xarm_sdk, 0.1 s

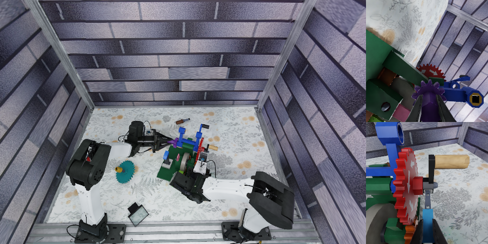R 257 -133 128, 87 -29 -40, -33 -95 -2, 13. L 390 25 125, 16 -95 -26, 46 -16 87, 20. Camera -115 -36 903, 63 -1 -78, -2 -100 0
right.set_servo_cartesian([257.0, -132.8, 128.0, -177.1, -66.5, -21.6])
right.set_gripper_position(121)
left.set_servo_cartesian([389.8, 24.5, 125.4, 106.5, 24.7, 16.6])
left.set_gripper_position(179)

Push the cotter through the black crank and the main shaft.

right.set_servo_cartesian([262.9, -133.9, 128.3, -176.5, -66.4, -22.2])
right.set_gripper_position(0)
left.set_servo_cartesian([389.9, 24.4, 125.2, 106.6, 24.6, 16.7])
left.set_gripper_position(0)
